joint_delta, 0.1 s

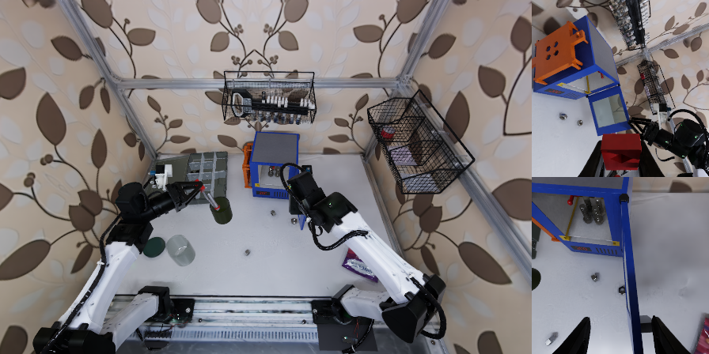R joints 36 72 75 -56 21 28, 293 -167 251, 66 4 -75, 3 -100 -3, 55. L joints -3 54 45 -1 48 -60, 295 167 321, 62 -77 -11, -24 -32 92, 28. Camera -127 -61 895, 63 2 -78, 1 -100 -2

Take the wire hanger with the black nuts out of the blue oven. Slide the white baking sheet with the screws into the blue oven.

R476500540445471448499 L500500500500500500472
